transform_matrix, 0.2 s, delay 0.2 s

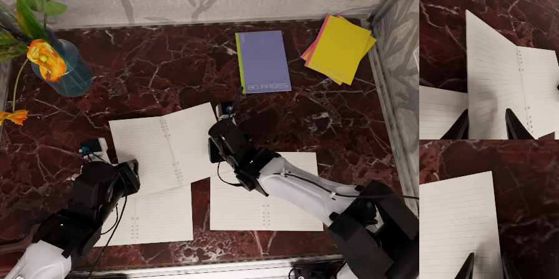R 369 -43 17, 56 25 -79, 16 -97 -19, 33. L 292 192 75, 65 -17 -74, 18 -91 37, 41. Camera 154 8 758, 27 -3 -96, -6 -100 2
right matrix: 0.815 0.156 0.558 0.369 0.018 -0.969 0.245 -0.043 0.579 -0.190 -0.793 0.017; gripper: 0.033
left matrix: 0.738 0.180 0.650 0.292 0.373 -0.912 -0.172 0.192 0.562 0.369 -0.740 0.075; gripper: 0.041

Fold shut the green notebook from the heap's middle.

right matrix: 0.832 0.181 0.524 0.363 0.037 -0.961 0.273 -0.035 0.554 -0.208 -0.806 0.015
left matrix: 0.742 0.171 0.648 0.292 0.367 -0.913 -0.179 0.190 0.561 0.371 -0.740 0.075
